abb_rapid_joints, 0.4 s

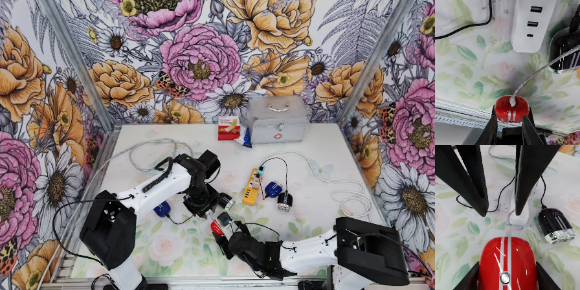R joints 74 93 30 28 30 17, 186 34 65, 68 54 -50, 64 -77 4, 57. L joints -37 98 76 -66 16 -76, 224 77 110, -13 -24 -96, 63 -77 11, 29. Camera -130 51 881, 65 -1 -76, -2 -100 0
T_ROB_R: MoveAbsJ [74.4,92.5,29.8,27.5,30.0,17.4], vmax, fine, tool0;
T_ROB_R: g_MoveTo 57.0;
T_ROB_L: MoveAbsJ [-37.2,98.0,76.3,-65.6,15.9,-75.8], vmax, fine, tool0;
T_ROB_L: g_MoveTo 28.7;

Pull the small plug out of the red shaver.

T_ROB_R: MoveAbsJ [74.4,92.5,29.8,27.5,30.0,17.3], vmax, fine, tool0;
T_ROB_R: g_MoveTo 16.2;
T_ROB_L: MoveAbsJ [-38.3,99.8,70.3,-56.6,15.3,-77.1], vmax, fine, tool0;
T_ROB_L: g_MoveTo 27.6;
